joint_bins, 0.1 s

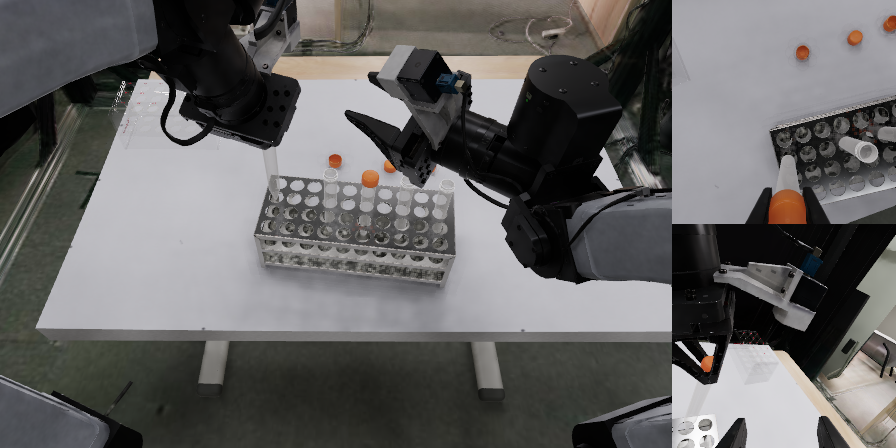R joints 18 79 27 51 -37 -27, 331 -18 232, 58 81 -1, 73 -52 44, 44. L joints -23 86 74 -53 -1 -1, 333 92 183, 40 -15 -90, -37 -93 -1, 20. Camera -56 14 549, 59 0 -81, 0 -100 0

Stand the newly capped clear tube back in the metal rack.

128 128 128 128 128 128 121 128 128 122 134 128 128 21
